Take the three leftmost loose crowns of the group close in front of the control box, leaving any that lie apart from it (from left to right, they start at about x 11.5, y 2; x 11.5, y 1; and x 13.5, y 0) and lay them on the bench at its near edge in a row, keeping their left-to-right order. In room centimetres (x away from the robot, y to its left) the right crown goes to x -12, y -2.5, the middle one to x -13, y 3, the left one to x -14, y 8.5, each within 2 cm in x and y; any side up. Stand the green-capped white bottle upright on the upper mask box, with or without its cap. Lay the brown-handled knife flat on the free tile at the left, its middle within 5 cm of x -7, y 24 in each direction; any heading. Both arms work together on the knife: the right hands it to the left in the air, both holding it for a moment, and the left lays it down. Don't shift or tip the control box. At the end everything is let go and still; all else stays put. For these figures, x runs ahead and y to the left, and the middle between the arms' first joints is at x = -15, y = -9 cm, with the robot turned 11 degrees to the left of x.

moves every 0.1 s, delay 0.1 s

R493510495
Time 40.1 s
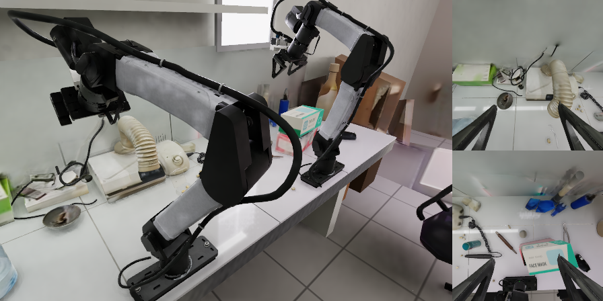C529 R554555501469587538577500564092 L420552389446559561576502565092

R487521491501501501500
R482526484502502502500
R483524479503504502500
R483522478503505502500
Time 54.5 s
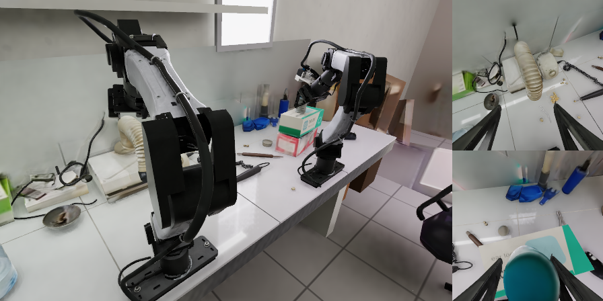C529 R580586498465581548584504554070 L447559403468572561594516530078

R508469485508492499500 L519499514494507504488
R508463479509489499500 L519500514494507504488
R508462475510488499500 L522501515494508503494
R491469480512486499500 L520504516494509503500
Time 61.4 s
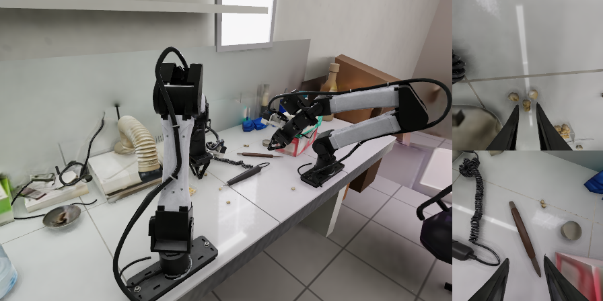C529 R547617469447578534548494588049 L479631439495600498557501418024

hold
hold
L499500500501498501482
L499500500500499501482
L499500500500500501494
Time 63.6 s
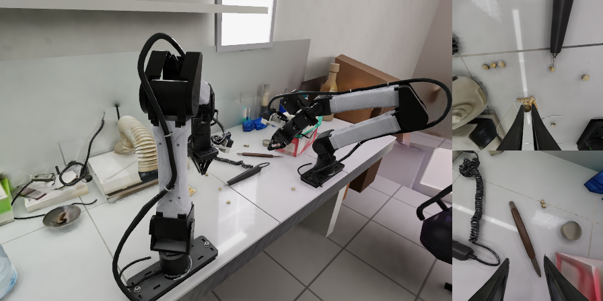C529 R547617469447578534548494588049 L485617420494600502557505418010

L510499454
L510500455499498500500
L510500456
L510502455
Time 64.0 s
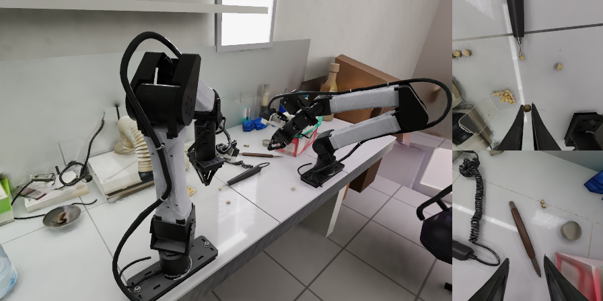C529 R547617469447578534548494588049 L490617406494600502556505417010

L510502454499497500500
L509502454498497500500
L508505455498496500500
L508509455499496500500
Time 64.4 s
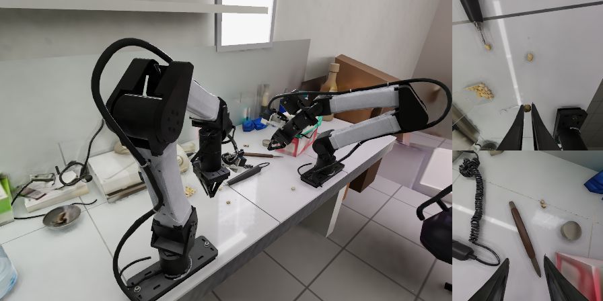C529 R547617469447578534548494588049 L494617392494600501555504417010

L508511456498496500500
L504508470498496500500
L501513478499495500500
L500518481499496500500
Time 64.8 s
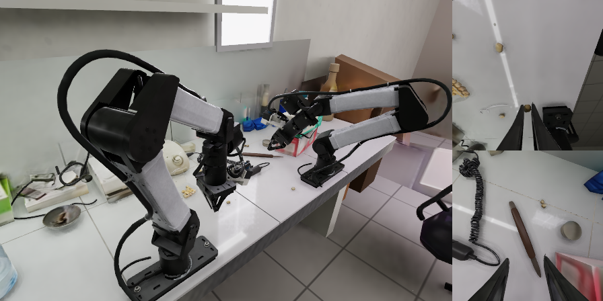C529 R547617469447578534548494588049 L497620382494600500556504417010

L500520480499497500500
L500517483499497500500
L500514486
L499513490
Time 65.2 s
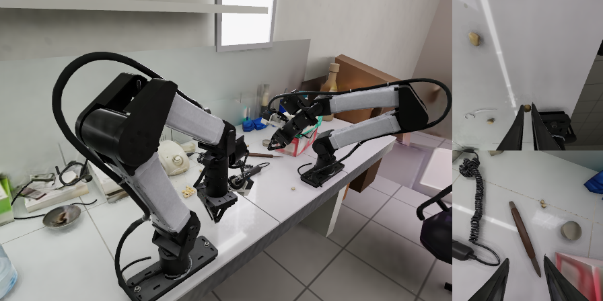C529 R547617469447578534548494588049 L498625378493600499556503417010

L498512492
L498512492
L497512492
L497513492
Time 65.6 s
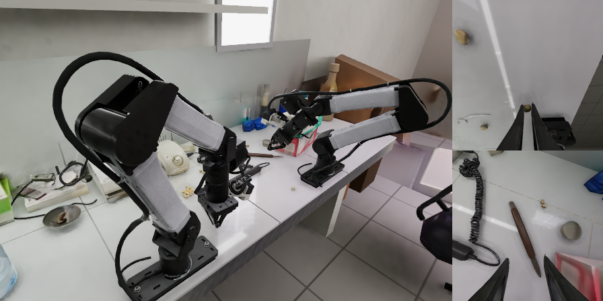C529 R547617469447578534548494588049 L498628377494600501557504418010

L496512492
L496509492
L497506493
L497505494
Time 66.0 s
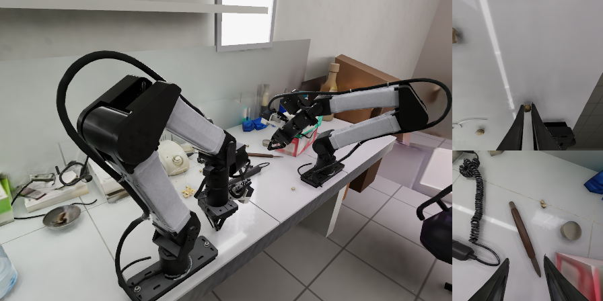C529 R547617469447578534548494588049 L498630377494600500558504418010

L497505494
L497504494
L497503496
L499501498
